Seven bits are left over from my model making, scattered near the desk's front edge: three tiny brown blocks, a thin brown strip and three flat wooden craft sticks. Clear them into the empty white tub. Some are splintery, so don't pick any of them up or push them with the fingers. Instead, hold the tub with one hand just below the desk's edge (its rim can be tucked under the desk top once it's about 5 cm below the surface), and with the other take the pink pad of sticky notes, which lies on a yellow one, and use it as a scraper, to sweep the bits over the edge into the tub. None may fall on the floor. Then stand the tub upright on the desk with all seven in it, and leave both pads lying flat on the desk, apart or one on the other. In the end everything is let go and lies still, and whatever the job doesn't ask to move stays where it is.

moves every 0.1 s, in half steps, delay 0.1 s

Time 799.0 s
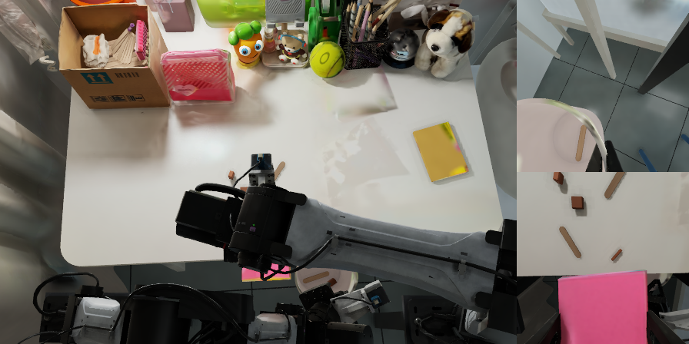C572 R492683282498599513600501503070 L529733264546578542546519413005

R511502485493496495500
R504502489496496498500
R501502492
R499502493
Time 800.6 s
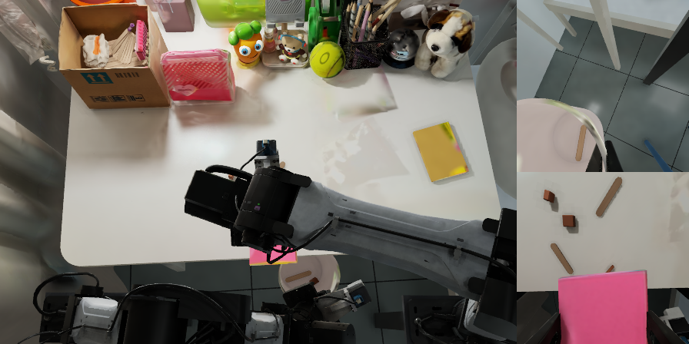C572 R495685290500599516600500504070 L520737264542580542545522413005

R498516591528502502500 L478472495501500489500
R501520604531504503500 L463476497501498492500
R502516592527506501500 L470478499501498492500
R499516595527504501500 L476478499501498492500
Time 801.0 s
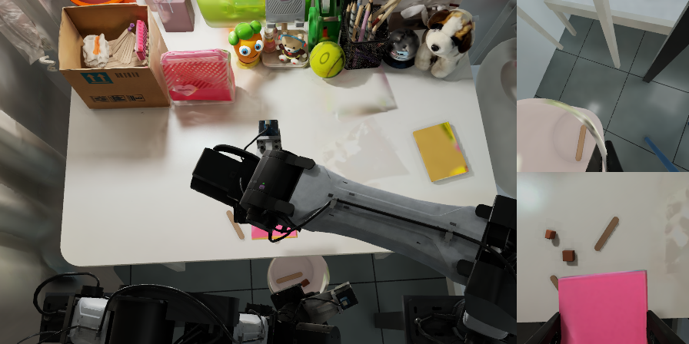C572 R495688301500597525600500503070 L515736263543580541544521413005

R499514598528504502500 L473478499501498492500
R499516608531504503500 L465478498501498492500
R502512592528506502500 L473478499501498492500
R500512594530506501500 L482480500501498492500
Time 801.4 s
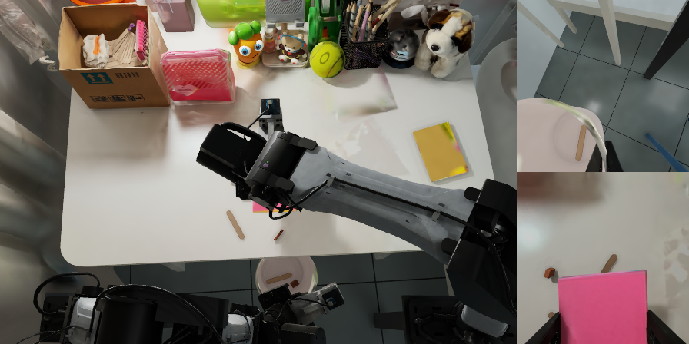C572 R495691313499594534600500502070 L509736263544580541544521413005

R499512598531504503500 L490480501501496492500
R499514611534506503500 L490480501501496492500
R504510595528506502500 L490482501502498493500
R503510597530506501500 L494482502502498493500
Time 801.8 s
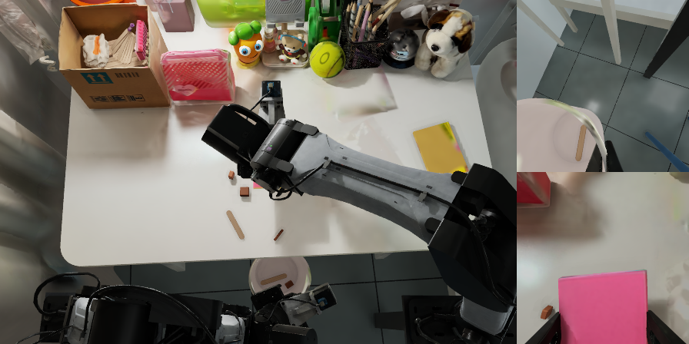C572 R495694324499590544600501501070 L507735263544580541544520413005

R500512597531506503500 L497482503502498493500
R500516602531506503500 L501482502502498493500
R503534591528508502500 L501482502502498493500
R503548578525506502500 L500484503503498495500
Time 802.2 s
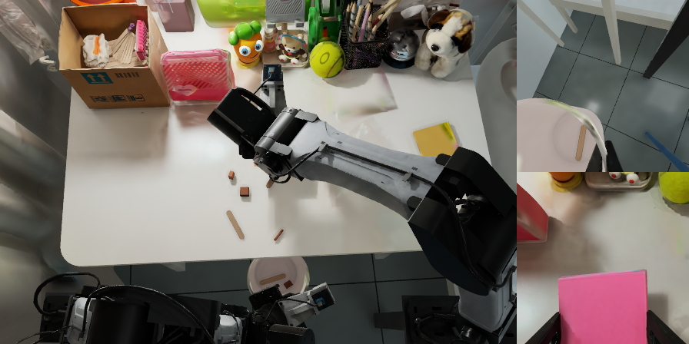C572 R495698335499585552600501500070 L506735263545579541545520413005

R499554555521506503500 L500486503
R498552544517504504500 L500492503
R498528535515506506500
R499510533514506507500
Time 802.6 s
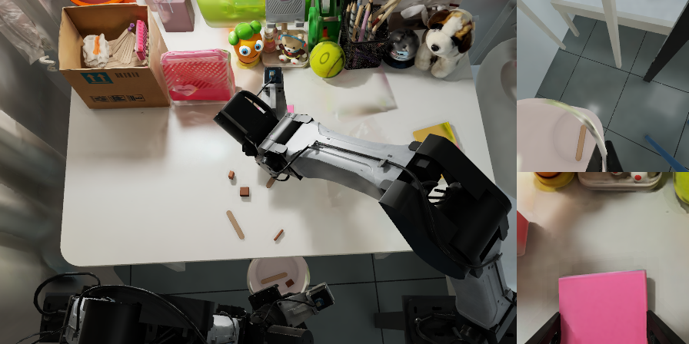C572 R495707340500583555600499500070 L506733263546578542546520413005

R502504522512508505500
R502498512512508505500
R505496496511508507500
R508492485509508505500
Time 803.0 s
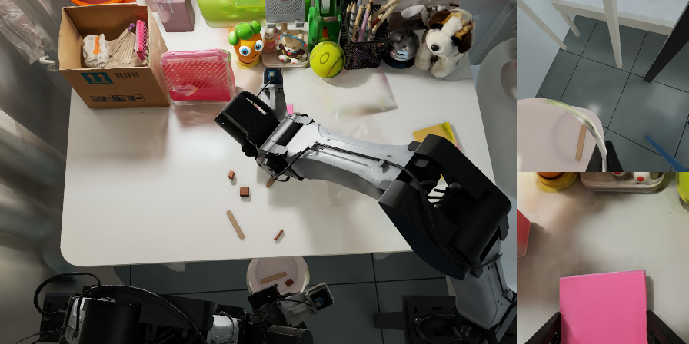C572 R495707340500582557600500501070 L506733263546578543546520413005

R508494469509508505500
R510498455505508503500
R509502445501506502500
R509504445500506503500
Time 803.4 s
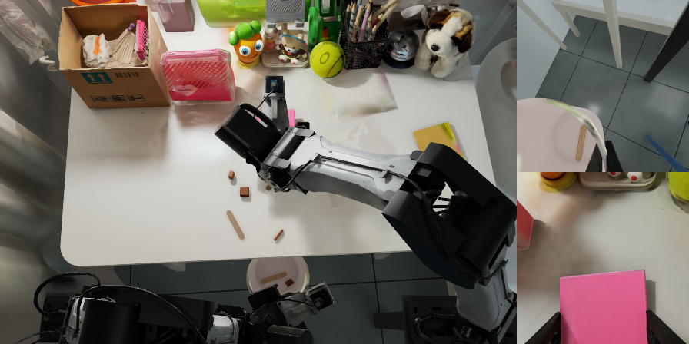C572 R496707336500580560600501500070 L506733263546578543546520413005

R512504446498506504500
R512502446498508504500
R512500446500508503500
R510498447500506503500
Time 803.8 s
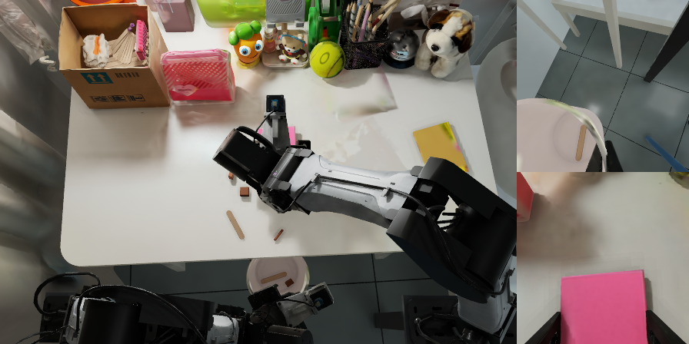C572 R496708328500580560600501500070 L506733263546578543546520413005

R513498447500506503500
R513496447501506504500
R513496447503508503500
R512496448503508503500
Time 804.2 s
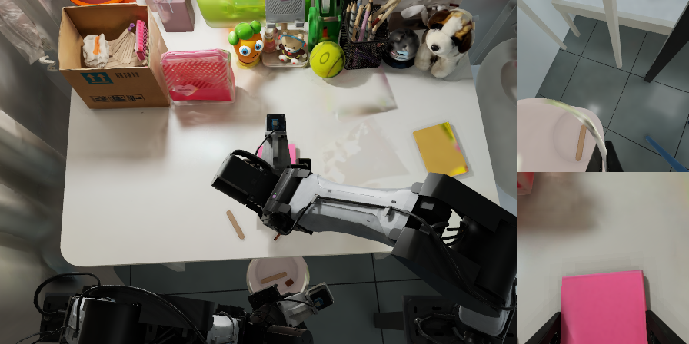C572 R496708320499580560600501500070 L506733263546578543546520413005

R514494452503508503500
R517494452503508503500
R517496452501508502500
R516496450501508502500
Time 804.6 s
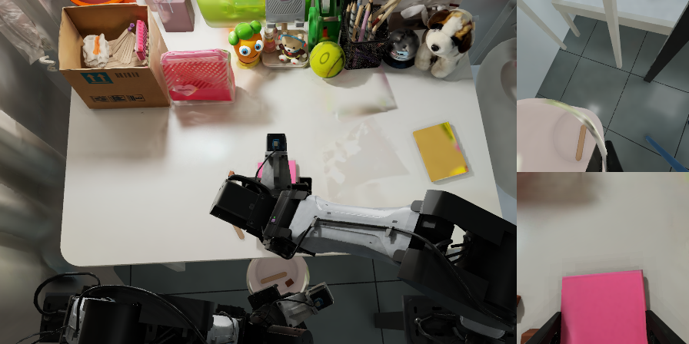C572 R496709312499580560600502500070 L506733263546578543546520413005

R516496450501508502500
R517496449501508502500
R519496451501506502500
R520496452500508503500
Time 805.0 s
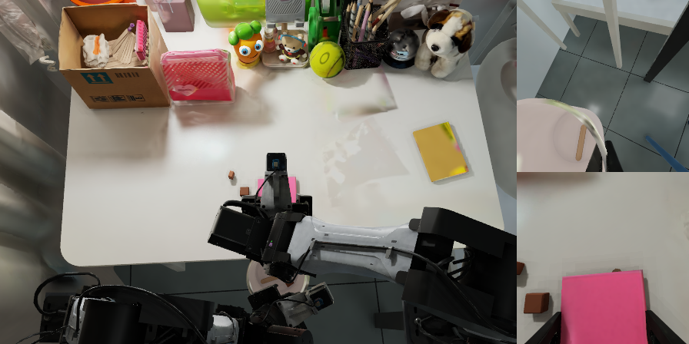C572 R496709304499580561600501500070 L506733263546578543546520413005

R520498452500508503500
R519498451500508503500
R517498452500508503500
R519498451500508503500
